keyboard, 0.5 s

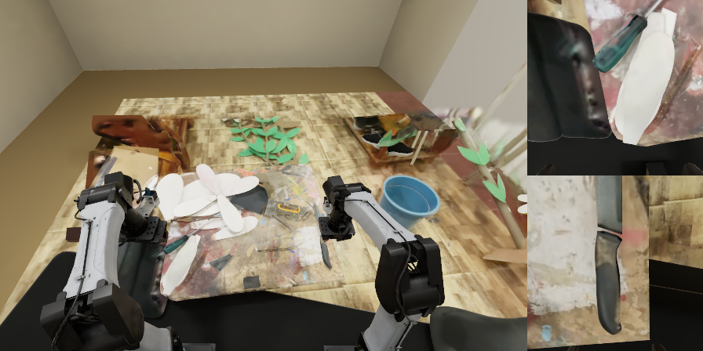R 225 744 374, 1 100 -1, 100 -1 2, 44. L -337 650 329, 2 99 13, 100 -1 -6, 76. Camera 838, 0 75 66, 100 0 0

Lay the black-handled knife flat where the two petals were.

L> x1
